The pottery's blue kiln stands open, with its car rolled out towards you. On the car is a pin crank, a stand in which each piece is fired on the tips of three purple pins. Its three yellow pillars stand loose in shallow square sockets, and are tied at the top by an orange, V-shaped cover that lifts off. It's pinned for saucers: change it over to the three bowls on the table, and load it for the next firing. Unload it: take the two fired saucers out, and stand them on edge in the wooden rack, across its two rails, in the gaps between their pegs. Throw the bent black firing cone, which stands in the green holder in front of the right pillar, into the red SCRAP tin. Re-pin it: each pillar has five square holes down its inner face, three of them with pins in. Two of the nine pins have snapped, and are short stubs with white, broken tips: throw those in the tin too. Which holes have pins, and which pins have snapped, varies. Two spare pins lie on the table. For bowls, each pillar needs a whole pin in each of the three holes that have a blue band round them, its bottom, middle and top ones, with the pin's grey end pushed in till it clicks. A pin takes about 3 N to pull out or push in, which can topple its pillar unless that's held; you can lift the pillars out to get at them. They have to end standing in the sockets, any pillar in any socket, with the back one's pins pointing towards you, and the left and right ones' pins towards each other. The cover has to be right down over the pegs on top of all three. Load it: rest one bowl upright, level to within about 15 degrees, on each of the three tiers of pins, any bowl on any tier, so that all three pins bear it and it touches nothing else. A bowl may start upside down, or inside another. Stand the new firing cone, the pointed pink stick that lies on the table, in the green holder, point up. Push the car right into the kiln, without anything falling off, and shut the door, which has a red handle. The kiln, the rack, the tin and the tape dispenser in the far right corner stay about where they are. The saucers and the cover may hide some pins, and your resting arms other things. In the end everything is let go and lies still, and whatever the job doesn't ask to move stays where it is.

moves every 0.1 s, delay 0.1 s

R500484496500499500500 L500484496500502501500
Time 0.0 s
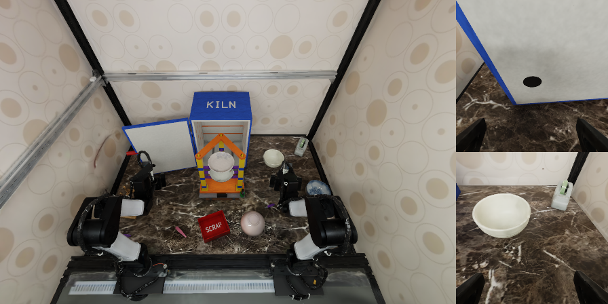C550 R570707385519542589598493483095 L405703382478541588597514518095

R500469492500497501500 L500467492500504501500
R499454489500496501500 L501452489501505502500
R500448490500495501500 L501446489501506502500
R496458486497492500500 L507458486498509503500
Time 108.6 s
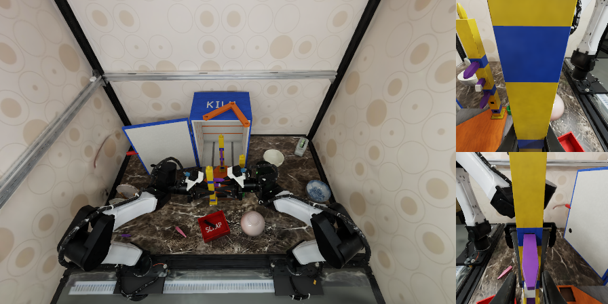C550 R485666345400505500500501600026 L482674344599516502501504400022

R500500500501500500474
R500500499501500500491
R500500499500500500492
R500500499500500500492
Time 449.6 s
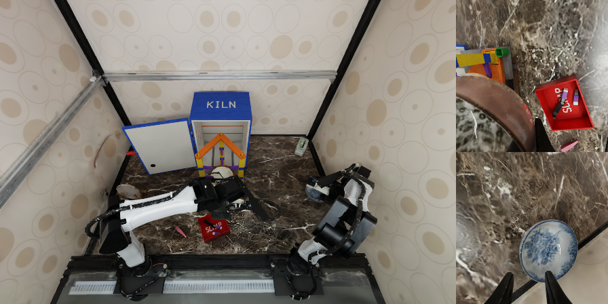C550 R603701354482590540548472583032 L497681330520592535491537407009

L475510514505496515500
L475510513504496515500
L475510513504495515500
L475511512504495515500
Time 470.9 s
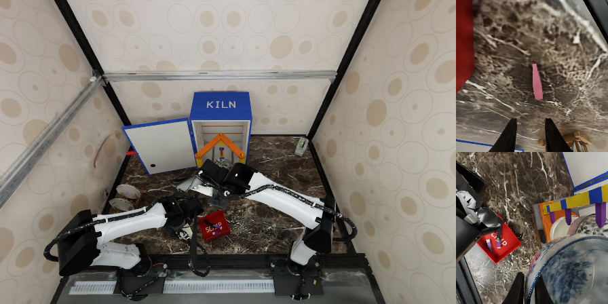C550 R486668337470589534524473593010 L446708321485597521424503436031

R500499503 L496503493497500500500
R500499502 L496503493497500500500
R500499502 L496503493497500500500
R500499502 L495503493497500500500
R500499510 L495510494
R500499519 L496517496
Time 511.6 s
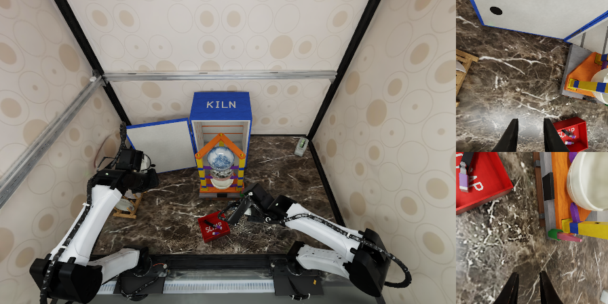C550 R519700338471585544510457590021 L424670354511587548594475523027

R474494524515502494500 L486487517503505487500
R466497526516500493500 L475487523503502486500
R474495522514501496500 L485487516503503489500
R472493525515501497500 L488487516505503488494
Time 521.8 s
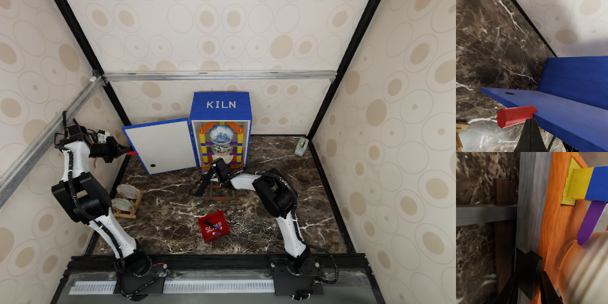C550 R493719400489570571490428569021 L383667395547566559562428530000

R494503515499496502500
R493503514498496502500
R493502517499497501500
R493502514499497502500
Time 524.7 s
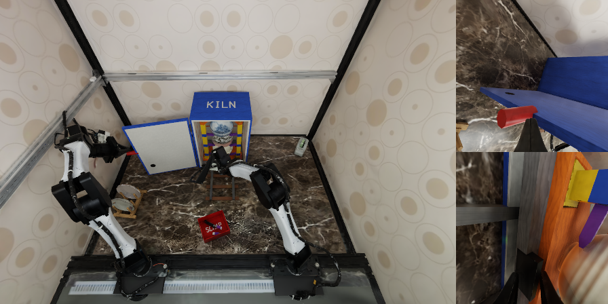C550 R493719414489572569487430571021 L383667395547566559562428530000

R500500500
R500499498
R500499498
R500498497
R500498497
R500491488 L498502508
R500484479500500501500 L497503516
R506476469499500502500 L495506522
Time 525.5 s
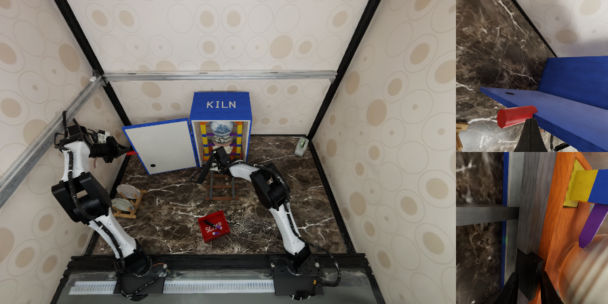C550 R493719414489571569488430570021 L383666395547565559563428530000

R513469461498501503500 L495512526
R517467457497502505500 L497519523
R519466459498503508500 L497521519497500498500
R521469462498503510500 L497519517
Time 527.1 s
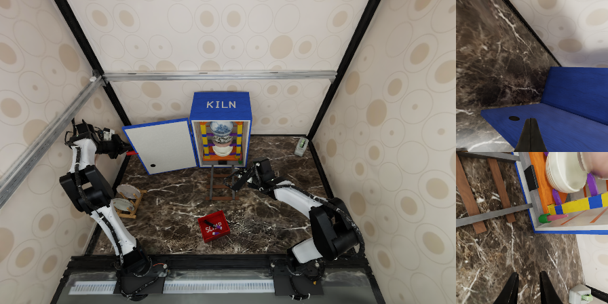C550 R525698381474568568528437573021 L380675407548565560563427529000

R517486474500503531500 L500509507
R518486474501502532500 L500509507
R519485472502501532513 L500509507
R519485470503499532513 L500509507
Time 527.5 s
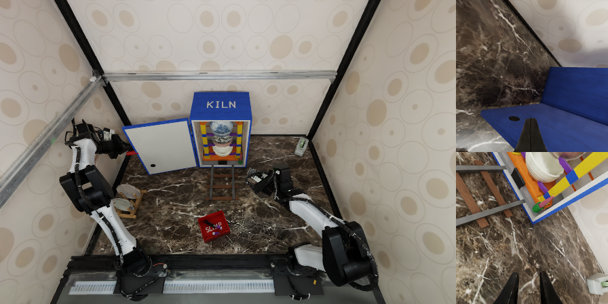C550 R537695374462557573553449568024 L380675407547565560563427528000

R516484471504498530520 L500509506
R512485473504496527513 L500509505
R506488476504494523507 L499507503
R497491481502493517500 L498505502
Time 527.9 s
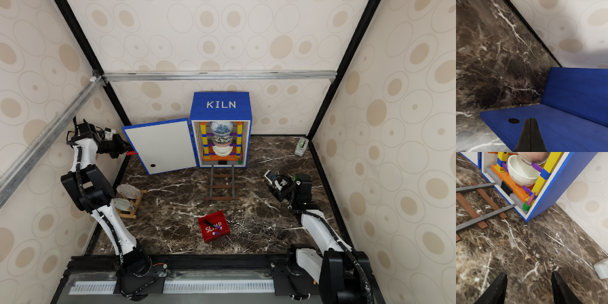C550 R547691368455543578569461561046 L381676408548565559562427529000

R495493482502493515514 L498504502
R496494483502494513514 L499504502
R500496483501495513507 L499505502
R499496485501496511500 L499505502
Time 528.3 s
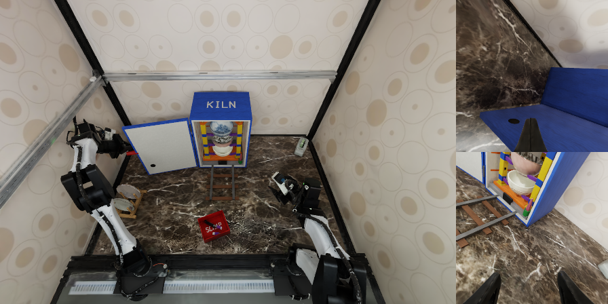C550 R550689365449535579572468561060 L381676408548565559562427529000

R496496486501495510500 L499505502
R495497486501495509500 L499505502
R497497486501496509500 L499505501
R497498486500496509500 L499504501
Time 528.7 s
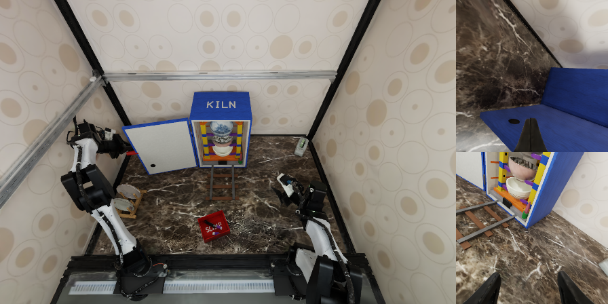C550 R553688363447531579574472561060 L381676408548565559562428529000

R495499488500496508500 L499502501
R493500490500495506500
R491501491499496505500
R492502491499496504500
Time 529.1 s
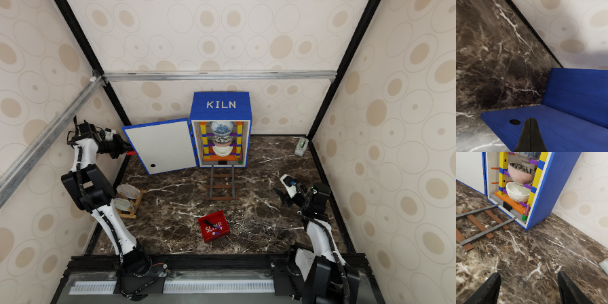C550 R554687362446528579575474560060 L380676408547565559562428530000

R492503492499497504500
R492503492499497504500
R493503492499497504500
R493502492499497504500
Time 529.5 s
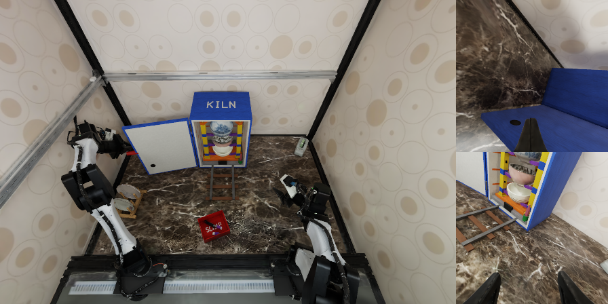C550 R554687362445527579575474561060 L380677408547565559562428530000

R493502492499497504500
R493502493499497503500
R493502493499497503500
R493503493499497503500
R493502493499497503500
R493503493499497503500
R493503493499497503500
R493502493499497503500
R493503493499497503500
R493503493499497503500
R493503493499497503500
R493503493499497503500
R493503493499497503500
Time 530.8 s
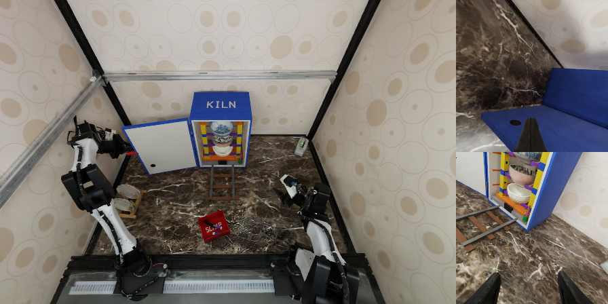C550 R554687362445527579575474561060 L380677408547565559562428530000

R494502493499498503500
R495500495
R497500497
R498500499
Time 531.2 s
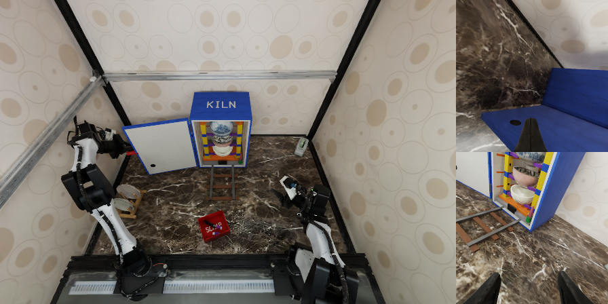C550 R552687360443526578575476562060 L380677408547565559562428530000

R498501499
R498501499
R498501499 L502500494499499500500
R498501499 L503501488
R498501499 L504501482497498500500
L505496478498497501500
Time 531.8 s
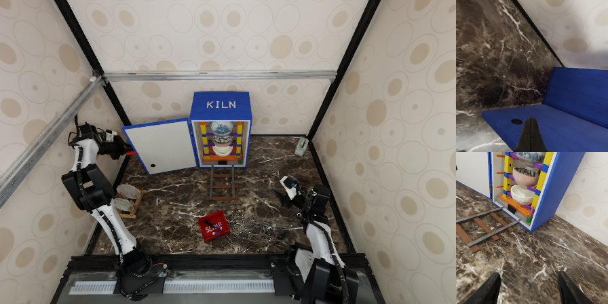C550 R552687360443526578575477562060 L381679407548566558561428532000

L506490472497496501500
L507491468495495500500
L508491463493494499500
L510491459492493498500
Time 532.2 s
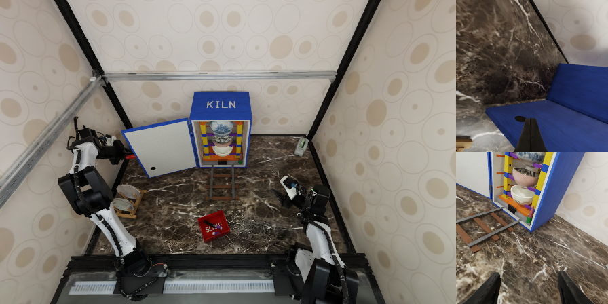C550 R552687360443526578575477562060 L382680400545570556561431538000

L513491453491492497500
L515490450490491497500
L514490457492492498500
L516491457493493498500
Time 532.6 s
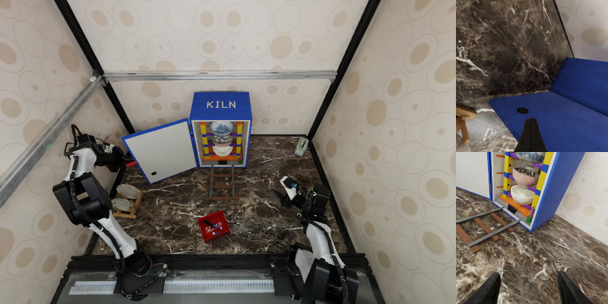C550 R552687360443526578575477562060 L384680390542574552558434548000

L517496456492494499500
L517499457492495499500
L520499456493496500500
L523499456494497501500
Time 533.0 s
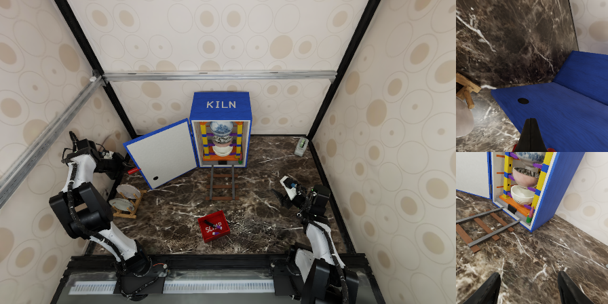C550 R552687360443526578575477562060 L389678379540577549554437555000

L523500458495498501500
L526499460496499502500
L529501459495499501500
L528502462495499501500
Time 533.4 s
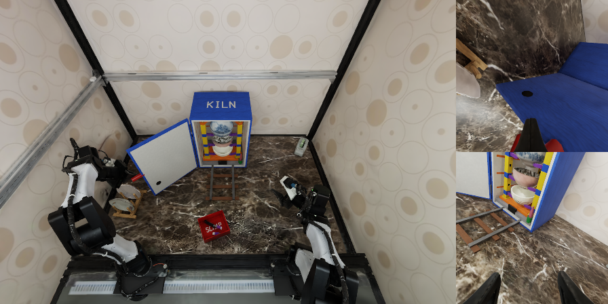C550 R552687360443526578575477562060 L395678368537580547554440559000

L530502463496499501500
L531502463496499501500
L530503465496499500500
L532503466496499500500
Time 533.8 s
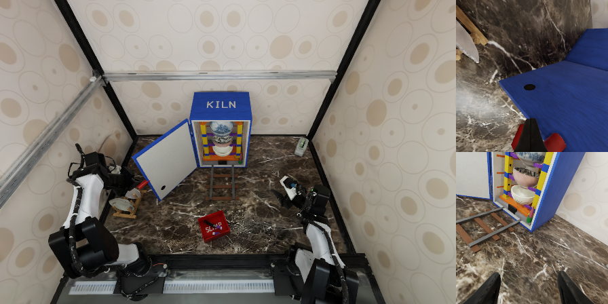C550 R552687360443526578575477562060 L405678358536582545556443560000

L533504467496498499500
L532506469497498499500
L533505471497497499500
L534505472497497499500
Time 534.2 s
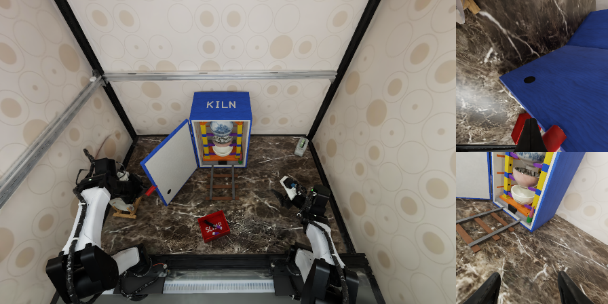C550 R552687360443526578575477562060 L415677349536582544558443559000

L532505476497497499500
L532505478498497498500
L533506481499497498500
L531506484499498498500
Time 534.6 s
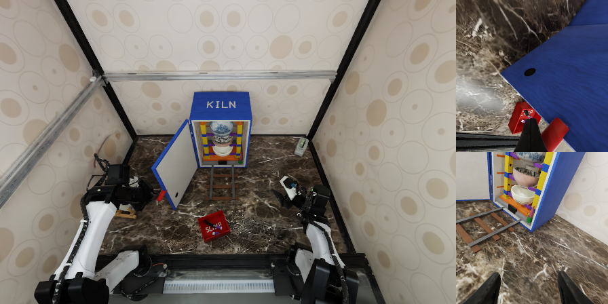C550 R552687360443526578575477562060 L429677341538583542559444558000

L532505487500499498500
L532504491502499497500
L531504492503499497500
L533502496503499496500
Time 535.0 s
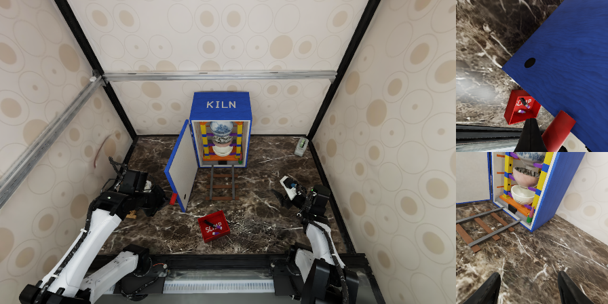C550 R552687360443526578575477562060 L440678337541582539561443555000

L535500500504500496500
L533500503505500496500
L535499510507499497500
L536499516508498498500
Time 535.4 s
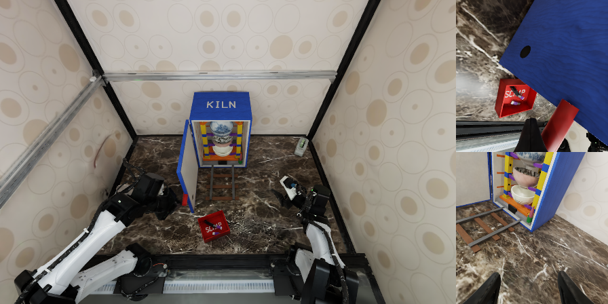C550 R552687360443526578575477562060 L454678333546580537564441549000

L532498519509498498500
L531494527511497498500
L531489534514496498500
L531484536516496497500
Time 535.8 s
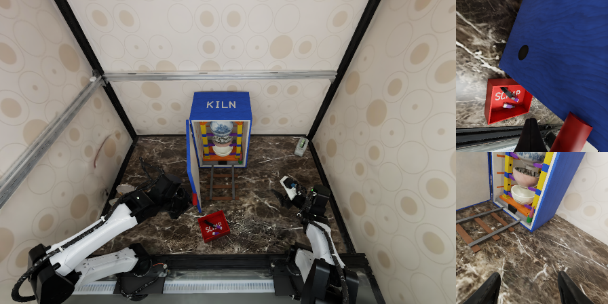C550 R552687360443526578575477562060 L464682336545582536567443546000

L534481539517496496500
L534479541517496496500
L532480539516496496500
L534479538516494495500
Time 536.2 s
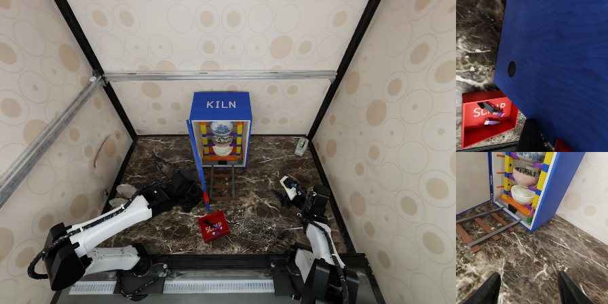C550 R552687360443526578575477562060 L474682344543580543569441542000

L536479536515491494500
L534479533514491493500
L535479535513489492500
L534479536513486492500
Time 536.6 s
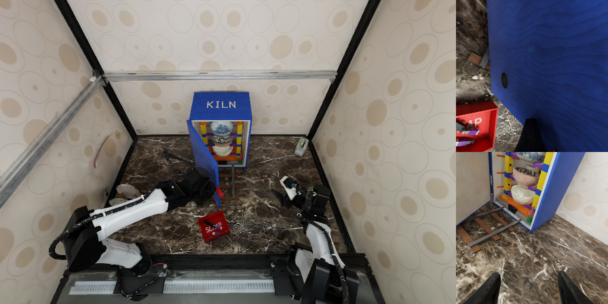C550 R552687360443526578575477562060 L485682351541576550567437539000

L533479534512487492500
L532479537513486491500
L531478539513485490500
L528478537513486490500
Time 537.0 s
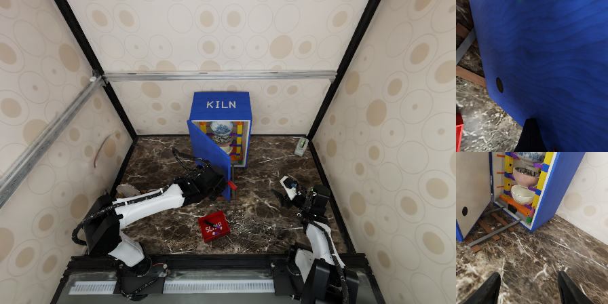C550 R552687360443526578575477562060 L496682359538572559562434542000

L527477540515486490500
L525477542516486490500
L523477541516486490500
L522476544516486490500
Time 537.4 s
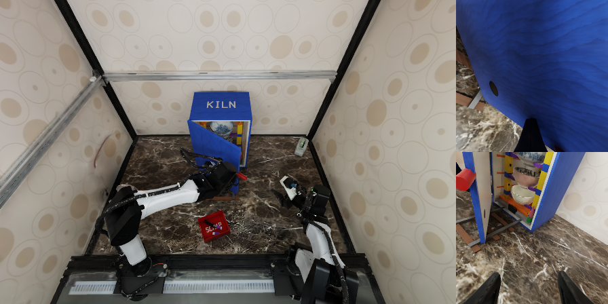C550 R552687360443526578575477562060 L506682368534565568555428542000

L520475546516485490500
L517476542515487491500
L513476542515487491500
L508478542515487492500
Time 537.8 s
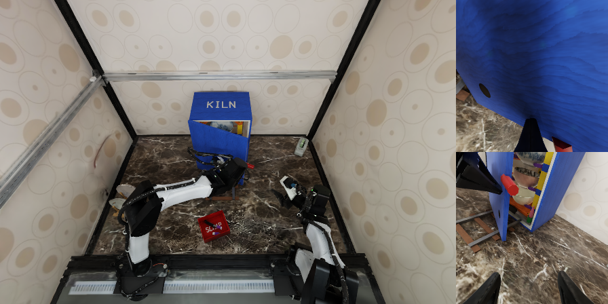C550 R552687360443526578575477562060 L513681378530557576548422540000

L504479533512489494500
L501481533512490494500
L498481532511490495500
L498482533511490495500
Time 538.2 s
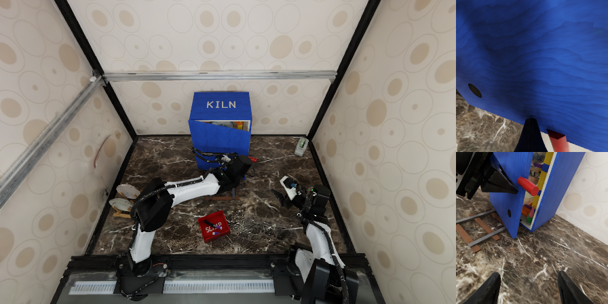C550 R552687360443526578575477562060 L518680385527549583543417536000

L496483527509491496500
L494483523509492496500
L493483522508493497500
L493484522508493497500
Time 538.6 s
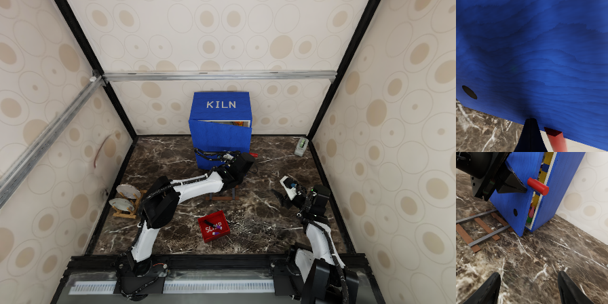C550 R552687360443526578575477562060 L520679391524545586539415534000

L493485522508493497500
L493486521508493497500
L493486521507493498500
L492486521507493498500
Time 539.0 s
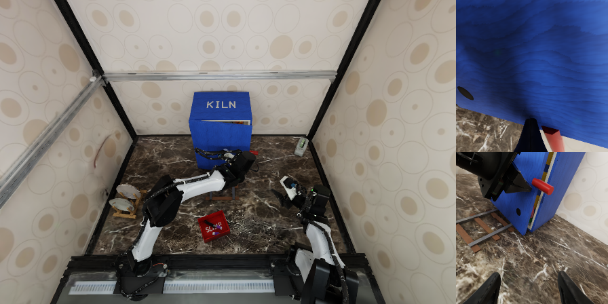C550 R552687360443526578575477562060 L521679394522542588537413533000

L492487518507494498500
L490488514506495499500
L490489512505496499500
L490489512505496499500
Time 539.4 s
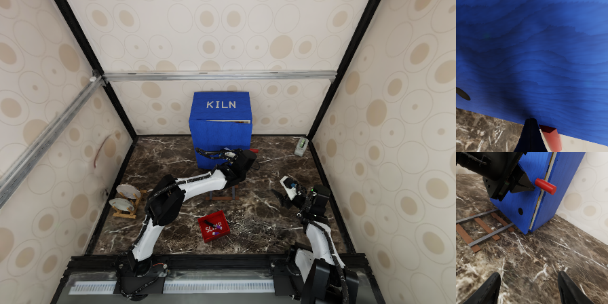C550 R552687360443526578575477562060 L521678396521540589535412532000

L490489512505496499500
L490489511505496500500
L490490511504496500500
L490490511504496500500
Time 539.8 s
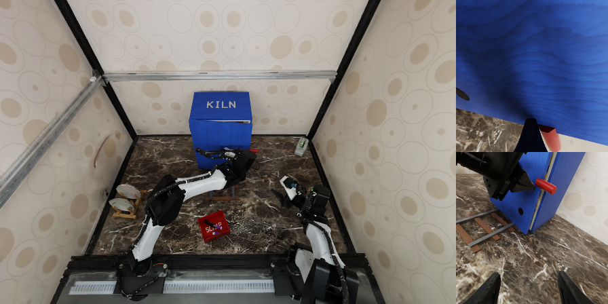C550 R552687360443526578575477562060 L521678396521540589535412531000

L490490511504496500500
L490490511504496500500
L490491511504496500500
L490491510504496500500
L491492509504496500500
L492492508504496500500
L493493508503497500500
L493493508503497500500
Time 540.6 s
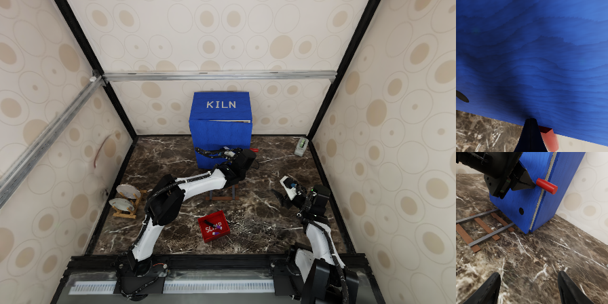C550 R552687360443526578575477562060 L521677397520539590535411531000

L493493507503497499500
L493494507503497500500
L493494507503497500500
L493494507503497500500
L493494507503497500500
L493494507503497500500
L494495506503498499500
L495496505
L497499502
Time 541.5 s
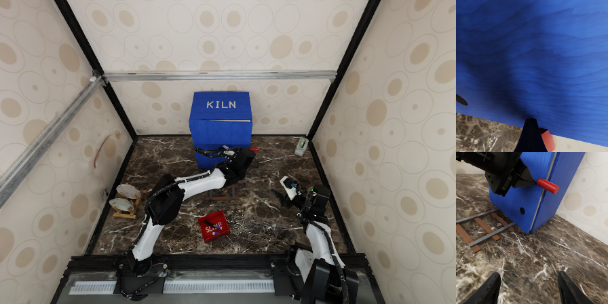C550 R552687360443526578575477562060 L519675398519537591534411529000

hold
L499502501
L500502503
L500502505
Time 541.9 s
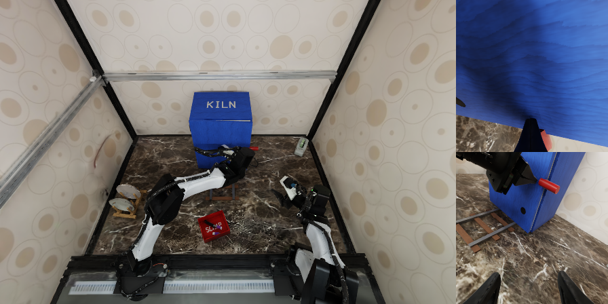C550 R552687360443526578575477562060 L519675399518536592533410528000

L500502507
L500502508499500501500
L501502508
L501503507
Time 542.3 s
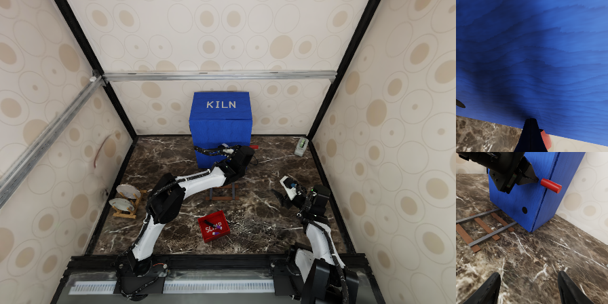C550 R552687360443526578575477562060 L519674401517535592532410528000

L501504505499501501500
L502504505
L502504507
L500500500500500500500
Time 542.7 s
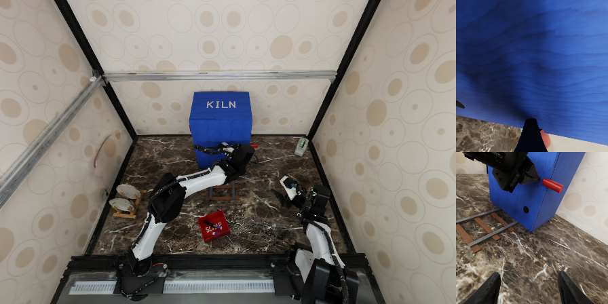C550 R552687360443526578575477562060 L519674403517535592533410528000

L500500500500500500500
L500500499
hold
L499500490
L498499480
L490498468500500500511
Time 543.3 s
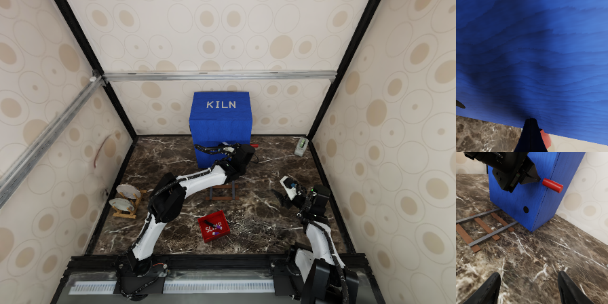C550 R552687360443526578575477562060 L519675403516535592534410529000

L483493459499501499511
L481480454501502496523
L480472454502501494517
L482475462502501494509
